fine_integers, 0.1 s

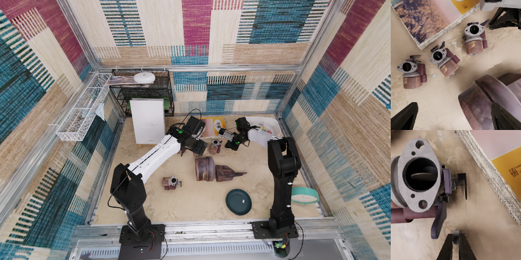R 456 -148 25, 23 44 -87, 88 -48 -1, 7. L 359 48 186, 42 -25 -87, -53 -85 -2, 86. Camera -111 54 895, 63 -1 -78, -3 -100 -1
45649,-14760,2502,-24160,-14247,-6359,657,35876,4789,18572,28096,-8205,7414,8615

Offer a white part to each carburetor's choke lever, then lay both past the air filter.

45462,-14181,1536,-24109,-14251,-6179,0,32379,9190,17484,26976,-11898,6454,8688
